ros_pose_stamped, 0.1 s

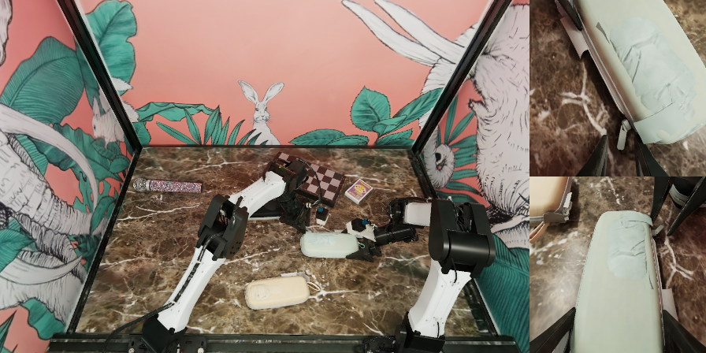R 297 -209 26, 1 81 -58, 100 -2 0, 80. L 359 -77 23, -26 -47 -84, -88 48 0, 26. Camera -133 55 895, 63 0 -78, 1 -100 0
right_pose: {position: {x: 0.2971, y: -0.2088, z: 0.0263}, orientation: {x: -0.634, y: -0.623, z: -0.327, w: 0.321}}
right_gripper: {position: 0.0801}
left_pose: {position: {x: 0.3593, y: -0.0773, z: 0.0235}, orientation: {x: 0.491, y: -0.825, z: 0.144, w: 0.242}}
left_gripper: {position: 0.0264}

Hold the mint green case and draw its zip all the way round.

right_gripper: {position: 0.0714}
left_pose: {position: {x: 0.3598, y: -0.0784, z: 0.0244}, orientation: {x: 0.492, y: -0.824, z: 0.145, w: 0.241}}
left_gripper: {position: 0.0253}
